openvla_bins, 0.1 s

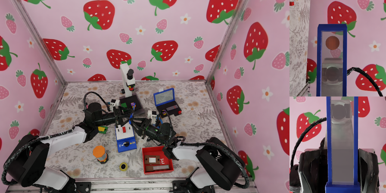R -61 125 765, -88 -40 25, -12 70 71, 26. L -70 91 792, 94 -16 29, 10 -70 -70, 47. Camera 884, -1 -64 -77

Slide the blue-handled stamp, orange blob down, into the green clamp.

128 128 128 128 128 128 42 128 128 128 128 128 129 8
